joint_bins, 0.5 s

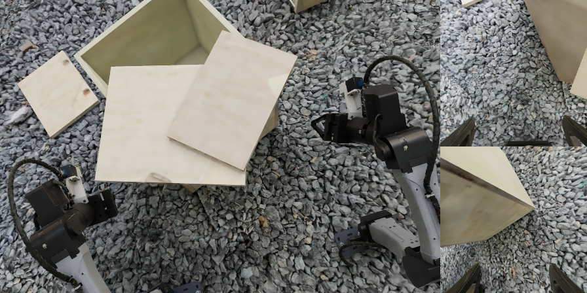R joints -1 65 81 -67 -24 23, 273 -249 312, 59 39 -71, -9 -84 -54, 74. L joints 13 78 99 -85 5 12, 273 357 318, 45 1 -89, 0 -100 -1, 93. Camera -7 -4 1191, 34 2 -94, -30 -95 -13

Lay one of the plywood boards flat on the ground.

149 106 89 201 113 210 174 128 128 128 128 128 128 255
